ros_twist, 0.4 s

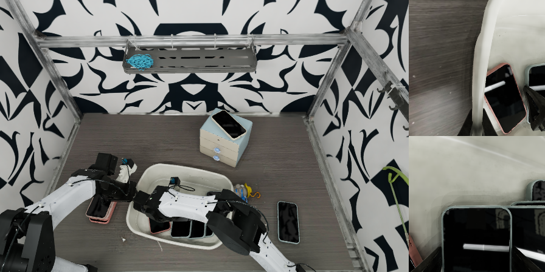R 251 34 29, 38 -26 -89, -8 -96 25, 74. L 293 205 68, 20 -39 -90, -18 -92 36, 8. Camera -95 -42 910, 62 -1 -78, -1 -100 0

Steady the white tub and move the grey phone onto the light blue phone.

right_twist: {linear: {x: 0.007, y: -0.031, z: 0.111}, angular: {x: 0.19, y: -0.08, z: 0.00}}
right_gripper: {position: 0.034}
left_twist: {linear: {x: 0.000, y: 0.001, z: 0.000}, angular: {x: 0.01, y: 0.00, z: -0.01}}
left_gripper: {position: 0.000}
